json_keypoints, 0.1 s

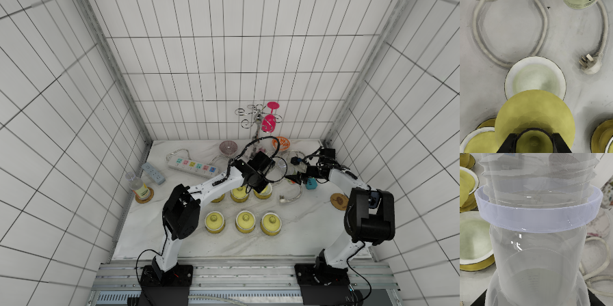R 409 -229 146, 42 73 -53, 91 -35 24, 62. L 339 -83 150, 32 -36 -88, -75 -66 0, 28. Camera -98 47 896, 64 1 -77, -1 -100 -1
{"right": {"points": [358.0, -317.0, 210.4, 371.9, -215.0, 136.5, 446.0, -243.5, 156.4]}, "left": {"points": [300.6, -39.9, 255.6, 320.8, -98.6, 150.2, 356.8, -67.1, 150.4]}}

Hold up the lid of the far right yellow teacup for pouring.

{"right": {"points": [371.0, -349.9, 214.6, 367.5, -235.1, 161.7, 443.2, -260.3, 162.1]}, "left": {"points": [326.0, -67.4, 237.7, 346.1, -124.3, 131.5, 380.2, -94.4, 131.6]}}
